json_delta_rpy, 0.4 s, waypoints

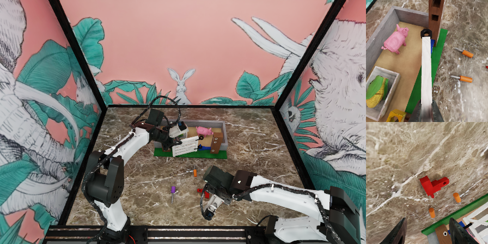R 160 -78 92, 27 17 -95, 46 84 29, 57. L 376 76 146, 20 -70 -69, -96 -27 0, 12. Camera -106 61 884, 64 0 -77, 1 -100 1

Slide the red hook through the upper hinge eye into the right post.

{"right": {"position": {"x": -11.3, "y": 21.1, "z": -24.6}, "rotation": {"roll": -17.5, "pitch": -2.4, "yaw": 18.5}, "grip": 0.64}, "left": {"position": {"x": 0.0, "y": 0.0, "z": 0.1}, "grip": 0.00}}
